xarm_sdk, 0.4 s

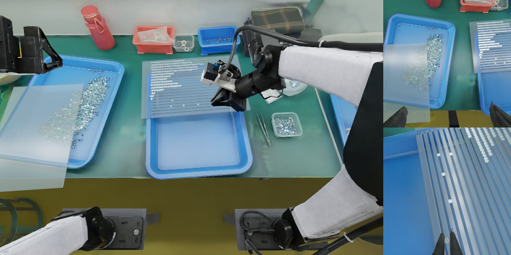R 347 -67 67, 6 66 -75, 99 -14 -5, 5. L 276 276 311, 49 0 -87, 1 -100 1, 92. Camera 50 1 552, 40 0 -91, 0 -100 0
right.set_servo_cartesian([347.5, -66.7, 67.5, -176.0, -41.6, 79.2])
right.set_gripper_position(45)
left.set_servo_cartesian([275.7, 275.5, 311.3, 179.4, -29.4, 0.9])
left.set_gripper_position(850)

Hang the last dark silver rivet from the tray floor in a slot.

right.set_servo_cartesian([367.7, -61.5, 82.7, -182.4, -53.1, 96.4])
right.set_gripper_position(11)
left.set_servo_cartesian([275.8, 275.4, 311.6, 179.4, -29.4, 0.9])
